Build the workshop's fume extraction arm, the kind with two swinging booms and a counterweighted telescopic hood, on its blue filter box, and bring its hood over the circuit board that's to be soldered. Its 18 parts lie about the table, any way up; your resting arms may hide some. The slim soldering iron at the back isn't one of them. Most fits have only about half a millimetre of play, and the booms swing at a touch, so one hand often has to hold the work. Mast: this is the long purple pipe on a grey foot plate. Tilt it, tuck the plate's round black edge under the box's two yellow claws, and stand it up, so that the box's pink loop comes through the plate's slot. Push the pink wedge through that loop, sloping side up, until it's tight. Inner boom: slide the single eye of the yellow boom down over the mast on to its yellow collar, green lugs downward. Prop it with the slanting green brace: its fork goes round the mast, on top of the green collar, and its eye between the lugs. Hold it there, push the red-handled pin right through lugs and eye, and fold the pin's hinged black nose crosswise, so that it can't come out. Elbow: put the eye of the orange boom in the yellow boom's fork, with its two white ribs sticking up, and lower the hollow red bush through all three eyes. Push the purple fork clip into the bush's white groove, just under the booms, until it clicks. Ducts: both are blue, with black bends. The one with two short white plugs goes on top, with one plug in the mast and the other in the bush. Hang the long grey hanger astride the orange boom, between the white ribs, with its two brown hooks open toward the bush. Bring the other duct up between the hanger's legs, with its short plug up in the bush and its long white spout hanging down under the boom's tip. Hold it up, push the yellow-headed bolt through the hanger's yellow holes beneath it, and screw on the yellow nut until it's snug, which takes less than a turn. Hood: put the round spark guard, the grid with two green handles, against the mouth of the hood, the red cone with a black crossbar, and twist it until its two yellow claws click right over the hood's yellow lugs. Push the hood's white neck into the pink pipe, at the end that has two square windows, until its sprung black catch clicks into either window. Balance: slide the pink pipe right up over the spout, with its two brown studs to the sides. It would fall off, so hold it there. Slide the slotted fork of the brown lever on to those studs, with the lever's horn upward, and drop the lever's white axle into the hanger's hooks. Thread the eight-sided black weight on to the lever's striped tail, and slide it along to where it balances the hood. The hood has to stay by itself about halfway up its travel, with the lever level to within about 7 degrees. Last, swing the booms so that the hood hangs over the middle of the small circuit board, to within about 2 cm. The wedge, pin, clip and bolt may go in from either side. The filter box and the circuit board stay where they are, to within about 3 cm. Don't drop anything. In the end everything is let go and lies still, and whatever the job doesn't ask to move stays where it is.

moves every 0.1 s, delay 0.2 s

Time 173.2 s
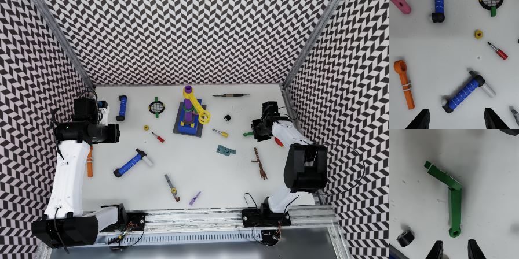C561 R575720369494593536523536410028 L419676341500589545600499504060

L500503503
L500503502
L500502501
hold
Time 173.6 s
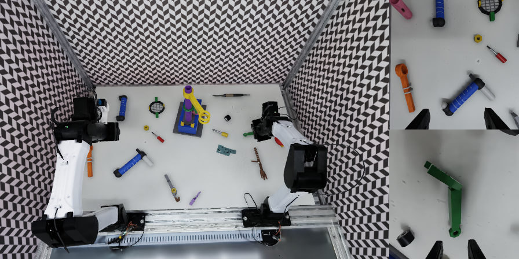C561 R575720369494593536523536410028 L419675342499588547600499504060

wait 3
R499504501
R499508503
R499511504
R499511506500499500500
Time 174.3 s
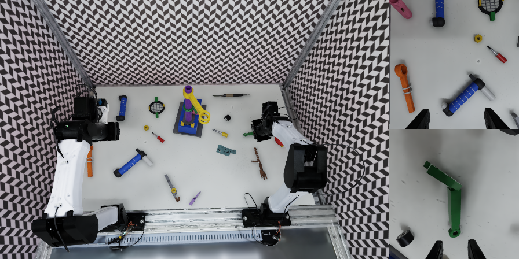C561 R575721369494593536523536410028 L419675342500589546600499504060

R499509508
R498508509
R498507509
R498507509
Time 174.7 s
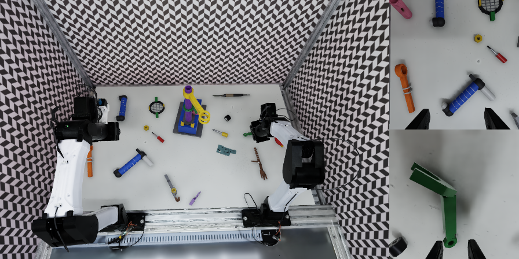C561 R575726369494594533523534409028 L419675342500589546600499504060

R498504508
R497504507
R497504506
R497505506
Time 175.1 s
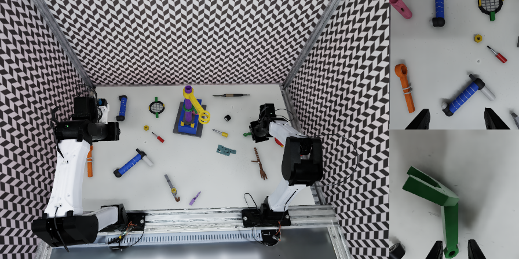C561 R575728371494594534523534409028 L419675342500589546600499504060

R497506506
R496507506
R496505505
R497503504
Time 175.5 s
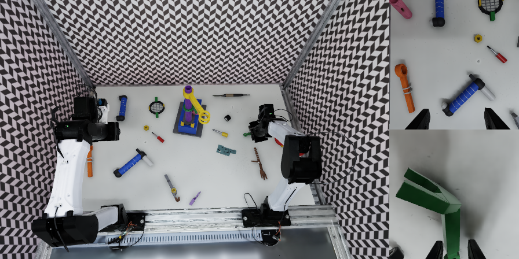C561 R575730372494594534523535409028 L419675342500589546600499504060

R497500503
R498499503
R498499503
R498499502
